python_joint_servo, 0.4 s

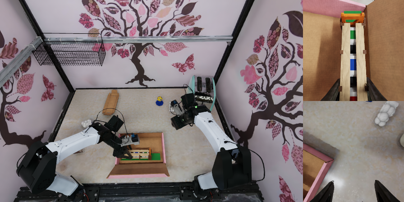R joints 11 82 66 -51 -8 -17, 322 -221 153, 37 21 -90, 49 -87 0, 65. L joints -36 87 54 -44 38 44, 170 47 94, -21 -60 -77, -96 -1 27, 39. Camera -143 -54 879, 65 -2 -76, -3 -100 0
right.servo_j([0.196, 1.428, 1.159, -0.891, -0.142, -0.301])
right.gripper.move(0.065)
left.servo_j([-0.629, 1.514, 0.946, -0.772, 0.667, 0.760])
left.gripper.move(0.039)

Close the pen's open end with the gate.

right.gripper.move(0.066)
left.servo_j([-0.671, 1.542, 0.837, -0.560, 0.694, 0.684])
left.gripper.move(0.020)
